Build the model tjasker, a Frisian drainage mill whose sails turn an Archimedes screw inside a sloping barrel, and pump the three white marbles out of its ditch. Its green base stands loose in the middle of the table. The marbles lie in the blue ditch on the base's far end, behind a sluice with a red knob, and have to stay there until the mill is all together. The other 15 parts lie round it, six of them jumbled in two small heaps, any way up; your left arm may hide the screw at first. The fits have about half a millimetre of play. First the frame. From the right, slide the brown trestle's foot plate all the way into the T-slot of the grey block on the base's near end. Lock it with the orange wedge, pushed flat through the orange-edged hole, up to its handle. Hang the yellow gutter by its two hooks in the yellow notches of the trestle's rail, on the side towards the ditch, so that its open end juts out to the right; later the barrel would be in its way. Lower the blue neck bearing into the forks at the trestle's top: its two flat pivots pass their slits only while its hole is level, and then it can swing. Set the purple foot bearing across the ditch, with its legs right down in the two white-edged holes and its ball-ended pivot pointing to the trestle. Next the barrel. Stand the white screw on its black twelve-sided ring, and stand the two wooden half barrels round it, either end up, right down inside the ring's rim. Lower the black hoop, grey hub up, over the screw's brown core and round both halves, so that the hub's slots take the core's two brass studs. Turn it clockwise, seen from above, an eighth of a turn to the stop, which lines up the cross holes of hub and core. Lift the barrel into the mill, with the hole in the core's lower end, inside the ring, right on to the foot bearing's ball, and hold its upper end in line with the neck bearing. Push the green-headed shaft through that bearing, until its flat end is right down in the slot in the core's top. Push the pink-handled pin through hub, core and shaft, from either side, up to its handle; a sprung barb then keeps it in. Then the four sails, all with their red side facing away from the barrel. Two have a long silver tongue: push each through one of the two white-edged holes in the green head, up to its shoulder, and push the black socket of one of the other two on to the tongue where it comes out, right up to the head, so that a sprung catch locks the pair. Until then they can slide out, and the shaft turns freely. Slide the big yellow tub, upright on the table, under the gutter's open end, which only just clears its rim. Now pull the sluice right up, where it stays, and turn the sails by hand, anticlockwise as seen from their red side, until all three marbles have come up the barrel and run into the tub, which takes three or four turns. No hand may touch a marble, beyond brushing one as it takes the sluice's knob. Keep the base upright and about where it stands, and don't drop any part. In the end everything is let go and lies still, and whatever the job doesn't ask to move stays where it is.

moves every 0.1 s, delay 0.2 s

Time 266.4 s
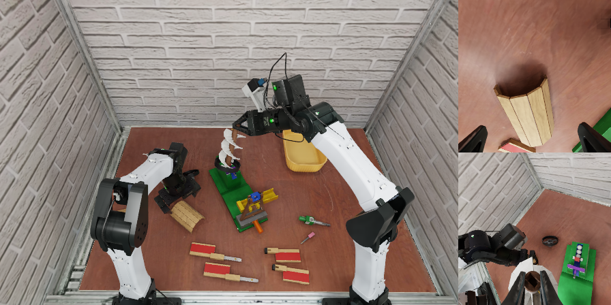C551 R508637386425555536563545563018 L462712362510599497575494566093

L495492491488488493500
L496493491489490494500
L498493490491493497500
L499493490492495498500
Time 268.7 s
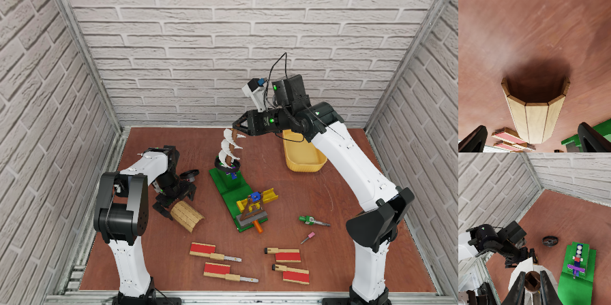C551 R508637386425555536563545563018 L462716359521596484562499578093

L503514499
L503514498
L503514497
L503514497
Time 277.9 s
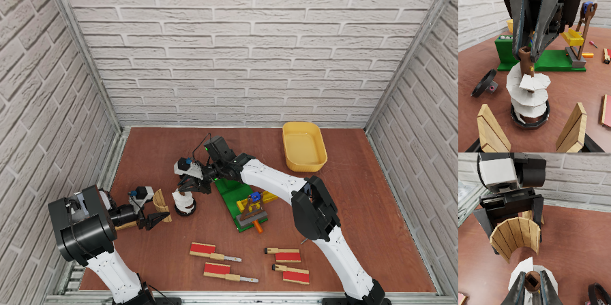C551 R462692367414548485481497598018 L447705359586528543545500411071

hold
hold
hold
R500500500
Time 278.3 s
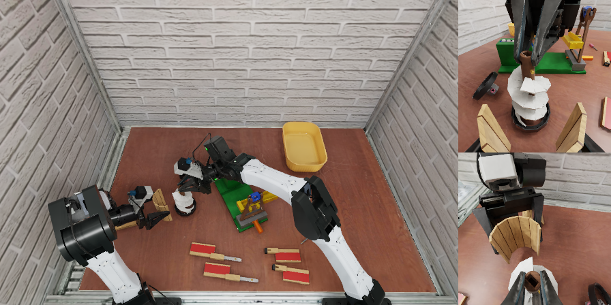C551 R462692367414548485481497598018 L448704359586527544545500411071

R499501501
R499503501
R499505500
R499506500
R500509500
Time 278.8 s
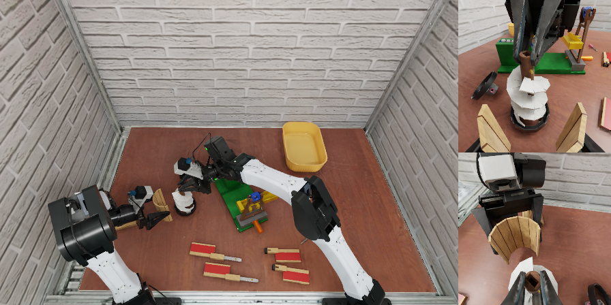C551 R462692367413548485481497598018 L448704359586527543545500411071

R500511499
R501513499
R501515499498500497490
R501516498498500497490
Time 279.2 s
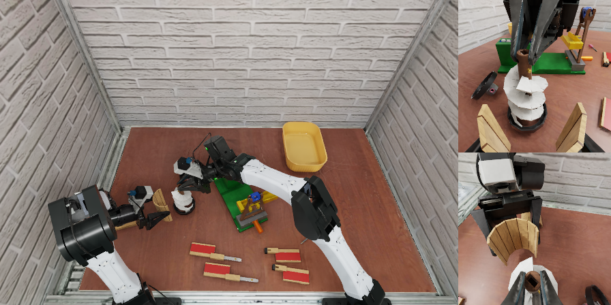C551 R461691367413547485481496598018 L448704359586527543545500411071

R501517499498500497490
R501519499498500497490
R501519499498500497490
R501518499498500497490
R501518499498500497490
R501518499498500497490
R501518499498500497490
R501517499498500498490
R501515499
R500513500
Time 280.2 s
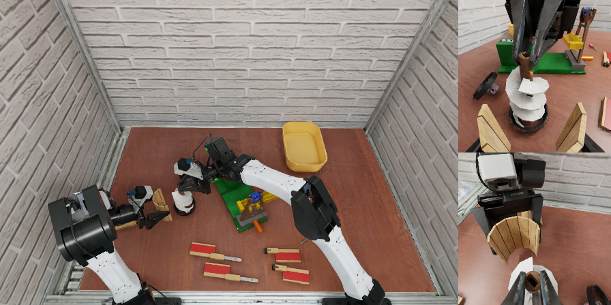C551 R462692367413547485481496598018 L448704359586527544545500411071

R500509500
R500508500
R500508500
R501508500
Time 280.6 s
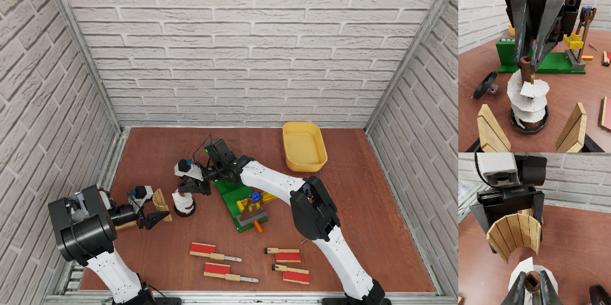C551 R462694367413547485481496598018 L447705359586527543545500411071

R501508500
R500500500500500500490
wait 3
R499501500 L504501503
R498501501499500499490 L508502507501499499490
R498501501499500498490 L512503510
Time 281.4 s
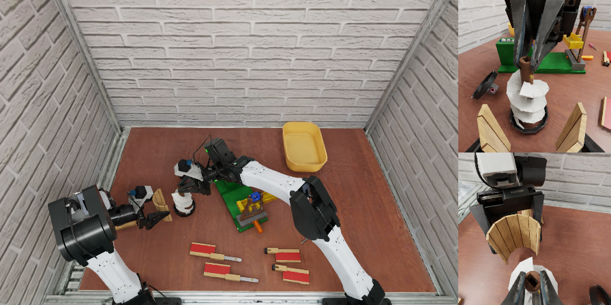C551 R461693367413546485481496598018 L447705359586527543545500411071

R497501502499500497490 L514504510501499498490
R499502501499500497490 L512503512501498497490
R500502500499500497490 L509502513502498497490
L508500511502498497490
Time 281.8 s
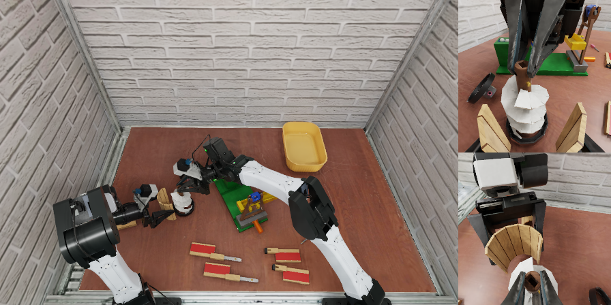C551 R460694368413546484480497598018 L451706361586527543545499411071

L505498509503498498490
R502501499 L505498507503499498490
R502501499 L506498506503499499490
R502501499 L508499506503500499490
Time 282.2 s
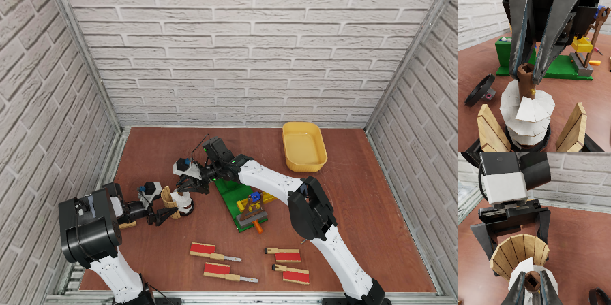C551 R460694368413547484480497598018 L453707363586526545547496412071

R502501499 L508500505503500499490
L505499505503500499490
L502499503503499500490
hold
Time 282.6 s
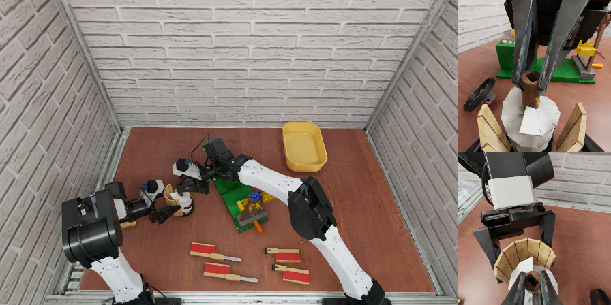C551 R460694368413547483480497598018 L455707365586525545547496412071

L502501499
L502501499
L502501499
L502500499
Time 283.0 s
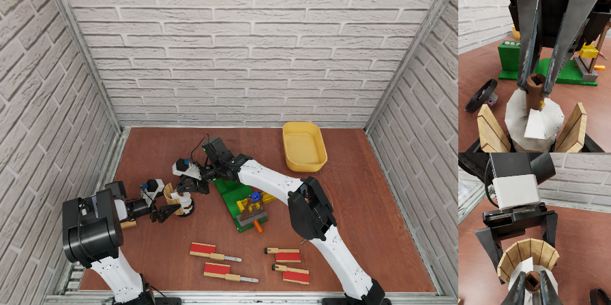C551 R460694367414547483480497598018 L455707366585524546548496413071

hold
hold
hold
hold
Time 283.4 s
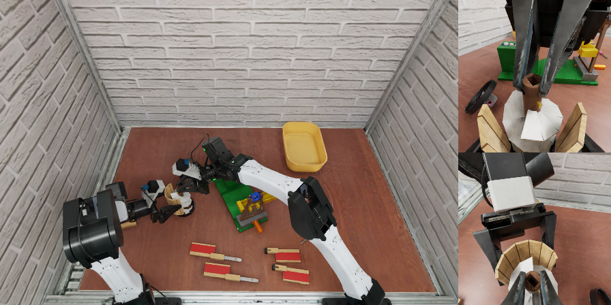C551 R460694367414547483480497598018 L456707366585524546548498412071

hold
L501501500500500500490
L503500502502499501490
L504500503
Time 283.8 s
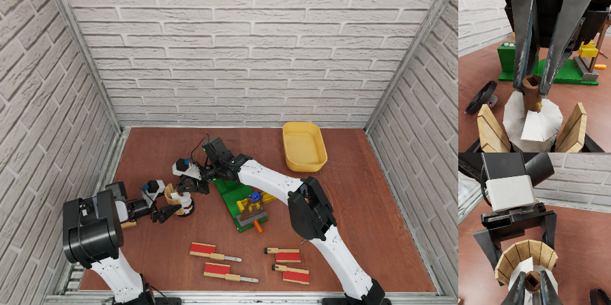C551 R460694367414547483480497598018 L456707366585524546548498412071

L505500505
L505499506
L506500505
L505500505
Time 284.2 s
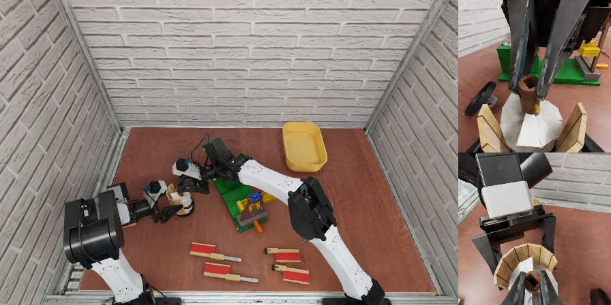C551 R460694368414547483480498598018 L457707366585524547549499413071

L504500504
L504500503
R499500498 L503500502
R499500498 L503500502
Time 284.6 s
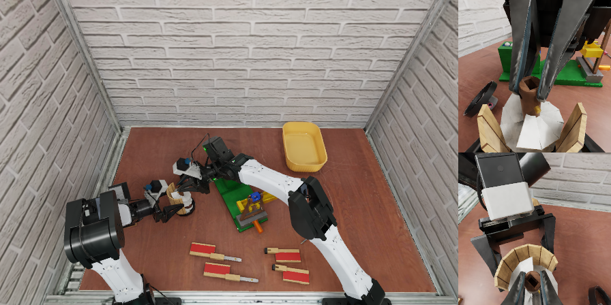C551 R461694368414548484480498598018 L458707367584524548550499413071

R499500498 L503500502
R499500498 L503500502
R499500497 L503500501
R498500497 L502500501
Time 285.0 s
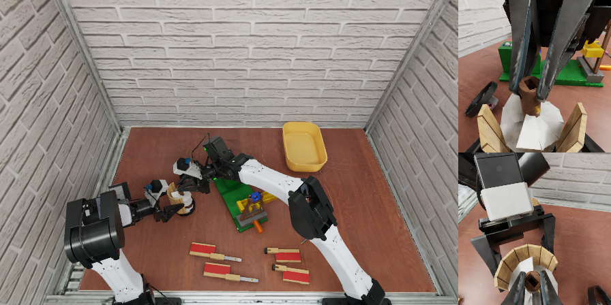C551 R461694368414548484480498598018 L458707367584524548550499413071

R498500496
R498500496
R497500496
R497500495
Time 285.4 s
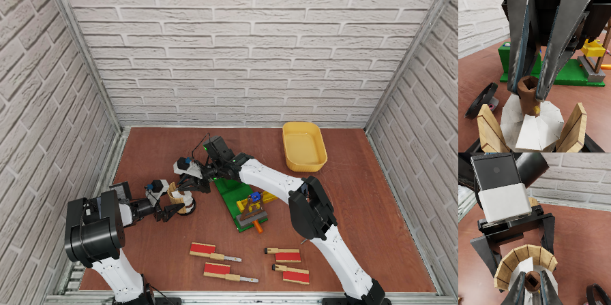C551 R461694369414548484481498598018 L458707367584524548550501413071

R497500496 L498499499499501498490
R497500496 L495498498499501497490
R497500495 L492498498498501497490
R497501495 L492498497499500497490
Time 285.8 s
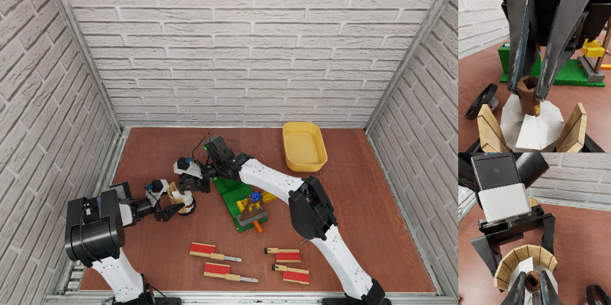C551 R461694369414548485481498598018 L458707367584524548549500413071

R497500495 L493498497
R497501496 L494498497
R497501496 L494499497
R497501496 L494499497
